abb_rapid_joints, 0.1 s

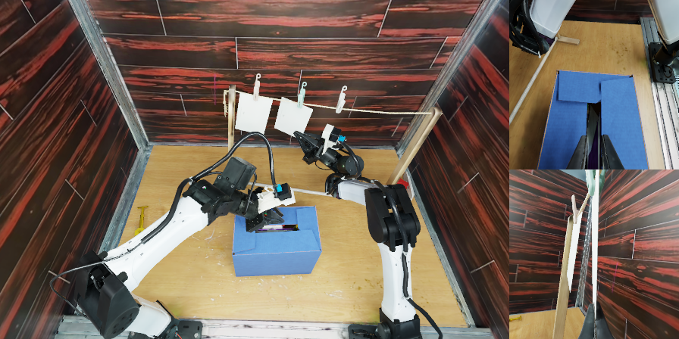R joints 15 132 86 88 -46 24, 513 -65 309, 35 82 46, 89 -44 11, 1. L joints -36 84 77 -42 36 34, 246 -2 255, 6 -78 -62, -100 -9 1, 16. Camera -101 53 893, 63 2 -78, 3 -100 0
T_ROB_R: MoveAbsJ [15.1,132.3,85.9,87.9,-46.5,24.1], vmax, fine, tool0;
T_ROB_R: g_MoveTo 1.0;
T_ROB_L: MoveAbsJ [-36.3,84.3,76.7,-42.1,35.8,34.0], vmax, fine, tool0;
T_ROB_L: g_MoveTo 15.6;

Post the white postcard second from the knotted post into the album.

T_ROB_R: MoveAbsJ [14.9,133.7,84.3,86.2,-49.0,22.1], vmax, fine, tool0;
T_ROB_R: g_MoveTo 0.0;
T_ROB_L: g_MoveTo 16.6;
